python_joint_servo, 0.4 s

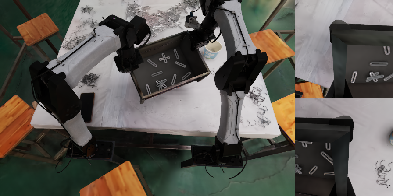R joints 10 133 144 -93 -9 -17, 451 -174 195, 12 17 -98, 46 -88 -10, 10. L joints -32 103 100 -79 -8 -58, 319 108 194, 18 5 -98, 44 -90 3, 11. Camera -83 -5 728, 45 5 -89, 6 -100 -3
right.servo_j([0.175, 2.317, 2.514, -1.624, -0.149, -0.289])
right.gripper.move(0.010)
left.servo_j([-0.565, 1.800, 1.741, -1.380, -0.142, -1.015])
left.gripper.move(0.011)

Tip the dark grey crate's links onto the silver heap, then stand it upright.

right.servo_j([0.194, 2.224, 2.447, -1.224, -0.157, -0.091])
right.gripper.move(0.000)
left.servo_j([-0.421, 1.870, 1.931, -1.150, -0.341, -0.617])
left.gripper.move(0.000)
